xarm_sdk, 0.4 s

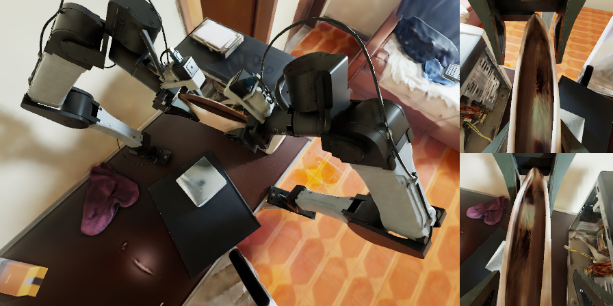R 74 -58 424, 5 83 -56, 100 -6 -1, 79. L 72 36 424, -9 -80 -60, -100 8 4, 44. Camera -116 -115 767, 30 12 -95, 33 -94 -2
right.set_servo_cartesian([73.5, -57.6, 424.4, -179.1, -56.2, 85.8])
right.set_gripper_position(727)
left.set_servo_cartesian([71.9, 36.1, 423.6, 175.9, -53.4, -91.4])
left.set_gripper_position(404)

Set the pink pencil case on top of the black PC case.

right.set_servo_cartesian([69.3, -90.2, 440.8, -178.6, -57.4, 85.9])
right.set_gripper_position(738)
left.set_servo_cartesian([74.5, 39.2, 425.7, 178.7, -53.5, -92.0])
left.set_gripper_position(0)
